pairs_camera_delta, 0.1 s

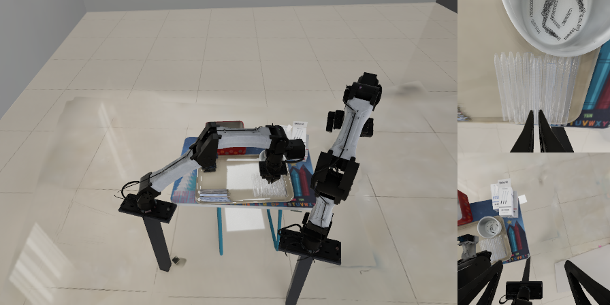R 399 -71 1020, 14 33 93, 97 16 -21, 95. L 167 114 1196, -1 65 76, 100 -2 4, 9. Camera 953, 0 -73 -68

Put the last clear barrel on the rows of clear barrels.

R: position x=+0 y=+0 z=+0 | L: position x=+0 y=+10 z=+4 rotation rx=-1.5 ry=-0.3 rz=+0.3 grip=-9
